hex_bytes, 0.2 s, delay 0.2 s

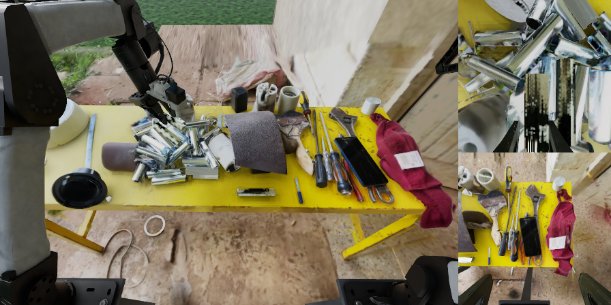R 359 164 285, 0 88 47, 100 0 0, 92. L -167 388 422, 30 94 -18, -57 3 -82, 31. Camera 463, 0 79 61, 100 0 0

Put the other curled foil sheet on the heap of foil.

80080080080080080000089B85E5FC91C7BD871768
